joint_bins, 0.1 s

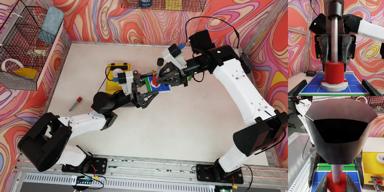R joints 25 100 105 -66 -74 -52, 265 -4 344, -28 93 -25, 96 25 -14, 25. L joints -35 82 31 79 34 -25, 256 15 315, 29 -88 38, -96 -25 15, 78. Camera -87 24 853, 48 3 -88, 6 -100 0

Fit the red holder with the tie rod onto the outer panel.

128 129 129 127 128 127 0 128 128 128 128 128 128 101
